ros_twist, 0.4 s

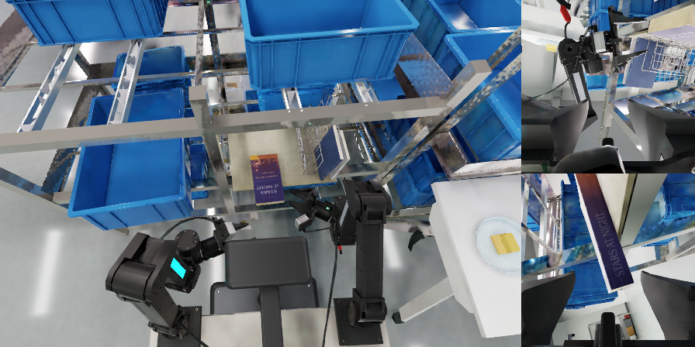R 380 -117 -4, 52 84 -18, -29 -3 -96, 66. L 238 45 114, 36 -92 -17, 91 39 -14, 46. Camera 71 20 979, 38 -2 -92, -5 -100 0

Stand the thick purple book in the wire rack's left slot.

right_twist: {linear: {x: -0.011, y: 0.002, z: -0.032}, angular: {x: -0.09, y: -0.19, z: 0.16}}
right_gripper: {position: 0.066}
left_twist: {linear: {x: 0.000, y: 0.000, z: 0.000}, angular: {x: 0.00, y: 0.00, z: 0.00}}
left_gripper: {position: 0.047}
